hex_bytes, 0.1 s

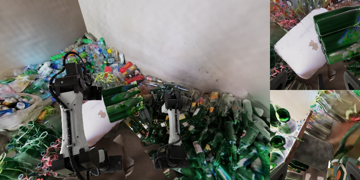R 93 871 586, -96 4 26, 17 85 50, 93. L -232 503 378, -4 87 48, 100 1 5, 94. Camera 827, 1 77 64, 100 -1 0

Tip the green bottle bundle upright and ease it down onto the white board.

7D37E08748117E980900083380D8337CA8427C36DC
